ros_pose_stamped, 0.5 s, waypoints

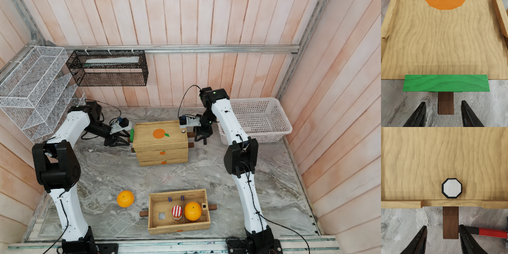R 441 -101 135, -8 41 -91, 99 9 -5, 42. L 425 212 134, 6 -71 -71, -100 -8 -1, 42. Camera -119 -62 882, 63 -1 -77, -2 -100 0
right_pose: {position: {x: 0.4407, y: -0.1005, z: 0.1345}, orientation: {x: -0.662, y: -0.718, z: -0.127, w: 0.172}}
right_gripper: {position: 0.0425}
left_pose: {position: {x: 0.4245, y: 0.2117, z: 0.1340}, orientation: {x: 0.678, y: -0.628, z: 0.283, w: 0.258}}
left_gripper: {position: 0.0418}

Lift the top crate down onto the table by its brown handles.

right_pose: {position: {x: 0.4466, y: -0.0811, z: 0.1361}, orientation: {x: -0.664, y: -0.716, z: -0.143, w: 0.162}}
right_gripper: {position: 0.0422}
left_pose: {position: {x: 0.4249, y: 0.1970, z: 0.1354}, orientation: {x: 0.680, y: -0.627, z: 0.281, w: 0.257}}
